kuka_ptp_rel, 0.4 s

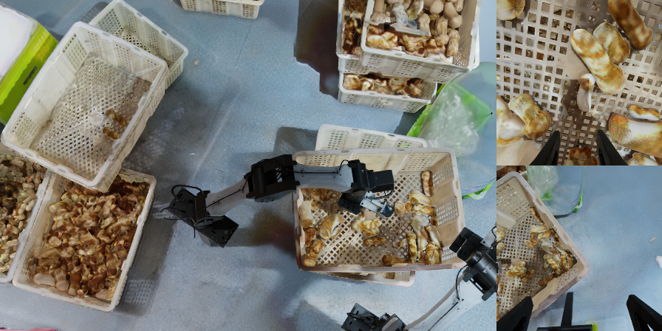R joints -13 77 98 -84 -5 -11, 279 -362 679, 46 -2 -89, -3 -100 1, 94. L joints -49 128 100 -55 5 36, 284 -48 402, 2 -16 -99, -100 -6 -1, 37. Camera -241 -17 2209, 24 16 -96, 56 -83 0

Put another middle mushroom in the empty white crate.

R: GRIP(94.6)
L: PTP_REL {A1 0.10, A2 0.17, A3 -0.94, A4 1.37, A5 0.13, A6 0.22}
L: GRIP(36.3)
